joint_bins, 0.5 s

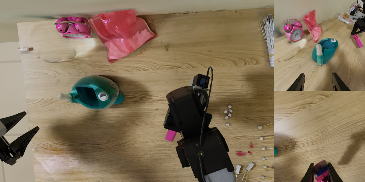R joints 22 124 108 -68 -2 40, 355 19 90, 7 9 -99, -5 -99 -10, 25. L joints 45 91 65 -77 61 88, 248 380 181, 70 -54 -47, -48 -84 24, 48. Camera 480 134 809, -14 2 -99, 24 -97 -5

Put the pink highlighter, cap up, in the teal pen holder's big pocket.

148 83 81 192 159 117 7 128 128 128 128 128 128 134
